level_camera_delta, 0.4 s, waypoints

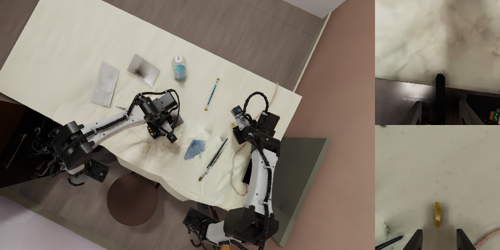R 227 811 34, -16 94 29, 88 0 48, 36. L -97 847 34, 21 93 -30, -79 -2 -61, 42. Camera 865, 0 100 5, 100 0 0

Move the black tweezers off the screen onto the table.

L501500499500500500497
